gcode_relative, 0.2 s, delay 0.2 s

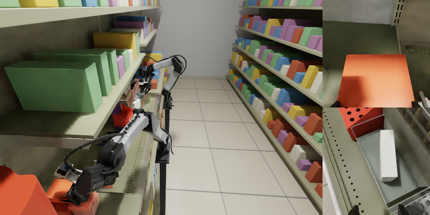R 214 -238 139, 27 63 -72, 91 -41 -1, 41. L 319 765 229, 90 3 -44, 6 -100 4, 69. Camera -51 1125 804, 7 -86 -51, -100 -8 0

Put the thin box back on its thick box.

T1 G91 G1 X-0.3 Y-0.1 Z0.2 A0.0 B0.0 C0.0 S41.7
T2 G91 G1 X0.6 Y1.6 Z-7.8 A-0.1 B1.8 C-0.8 S63.7
